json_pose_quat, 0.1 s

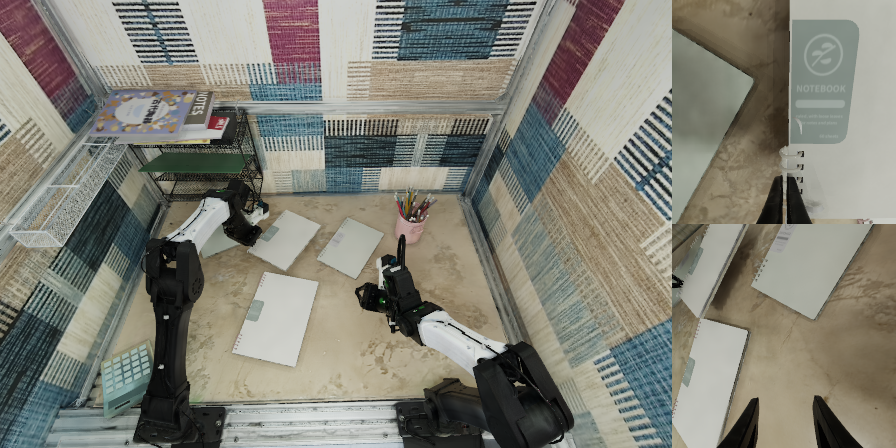R 294 -146 90, 59 46 -66, 6 -85 -53, 41. L 496 202 55, 13 -12 -98, -52 -85 4, 5. Camera -116 -61 905, 63 -1 -78, -2 -100 0
{"right": {"position": [0.294, -0.146, 0.090], "rotation": [0.272, -0.911, 0.058, -0.306], "gripper": 0.041}, "left": {"position": [0.496, 0.202, 0.055], "rotation": [0.042, 0.959, -0.267, 0.080], "gripper": 0.005}}

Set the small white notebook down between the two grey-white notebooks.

{"right": {"position": [0.280, -0.109, 0.092], "rotation": [0.335, -0.907, 0.075, -0.242], "gripper": 0.040}, "left": {"position": [0.518, 0.183, 0.037], "rotation": [0.018, 0.973, -0.213, 0.088], "gripper": 0.000}}
